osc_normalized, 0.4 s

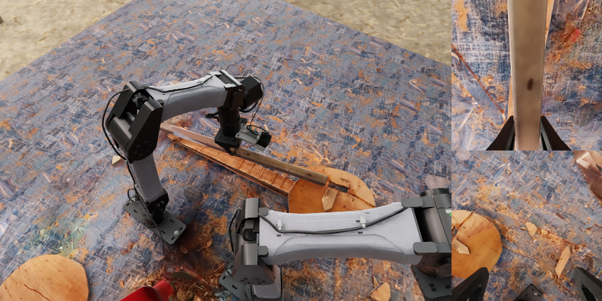R 162 -408 292, 32 -30 -90, -72 -70 -2, 92. L 282 90 107, 2 -13 -99, -97 -25 1, 26. Camera -156 -194 844, 46 33 -82, 58 -81 0

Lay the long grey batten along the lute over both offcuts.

[0.000, 0.000, 0.000, 0.000, 0.000, 0.000, -1.00, 0.035, -0.126, -0.068, 0.010, -0.001, -0.104, 1.00]
